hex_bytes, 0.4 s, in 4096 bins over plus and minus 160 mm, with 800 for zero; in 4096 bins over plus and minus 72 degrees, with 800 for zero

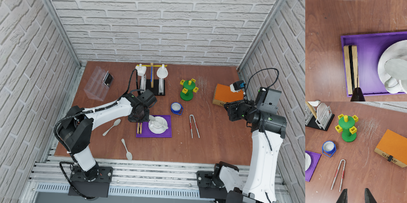R 321 640 387, -19 69 69, 97 1 26, 24. L -72 840 426, 2 97 23, 100 0 -7, 0. Camera 932, -1 84 54, 100 1 0

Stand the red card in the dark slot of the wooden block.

800800800800800800BE38187F9805800802804FFF
